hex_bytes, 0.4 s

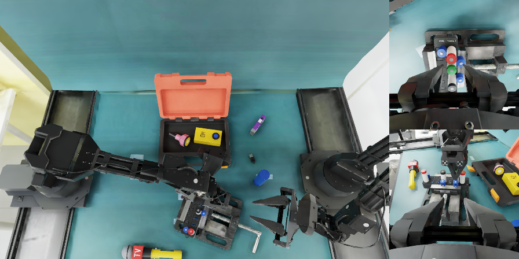R 159 726 84, -91 31 26, 28 0 96, 33. L 15 774 129, 4 100 2, 94 -3 -35, 33. Camera 873, -2 91 42, 100 2 0

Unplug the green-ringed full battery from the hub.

80080080080080080090280C8028028008008008DD
